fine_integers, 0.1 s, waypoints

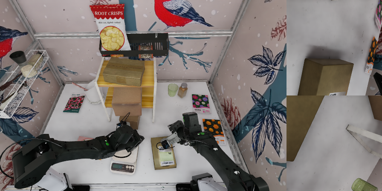R 272 -205 119, 55 38 -74, 56 49 66, 46. L 236 -46 105, 47 -63 -62, 25 -57 78, 0. Camera -128 -56 876, 65 0 -76, -1 -100 -1
27238,-20488,11852,11253,23850,8694,4607,23558,-4559,10494,21962,5606,4158,0

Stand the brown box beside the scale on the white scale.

25614,-22772,9654,12524,24257,7150,4606,22949,-2728,7853,23436,5992,4471,0
